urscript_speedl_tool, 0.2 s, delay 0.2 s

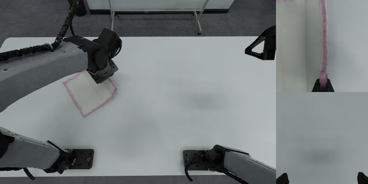R 327 236 211, 2 86 50, 100 -1 -1, 93. L -144 475 285, -14 94 33, 79 -10 60, 8. Camera 557, 0 92 39, 100 0 0

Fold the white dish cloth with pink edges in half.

speedl(in_tool([0.000, 0.000, 0.000, 0.00, 0.00, 0.00]), a=5) # right
rq_move(0) # right
speedl(in_tool([0.038, -0.175, -0.106, -0.57, 0.01, -0.22]), a=5) # left
rq_move(255) # left
